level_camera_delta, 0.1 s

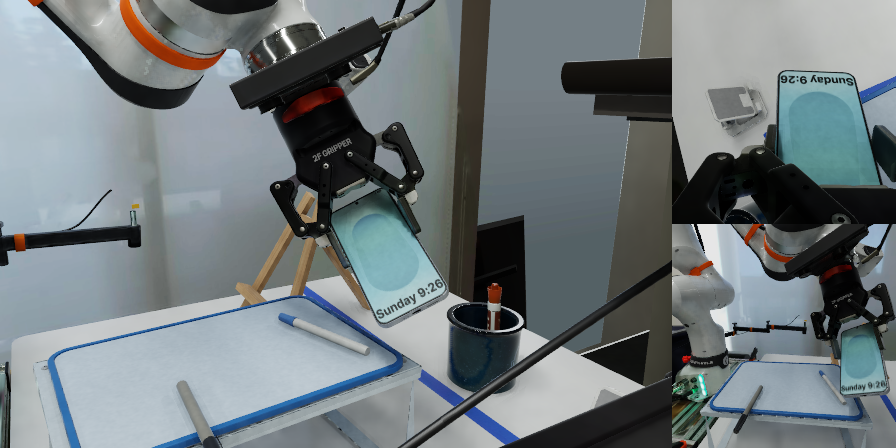R 43 150 498, 44 82 -36, -89 44 -11, 71. Camera 404, 0 25 97, 100 0 0

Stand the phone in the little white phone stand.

R593512496536534502460
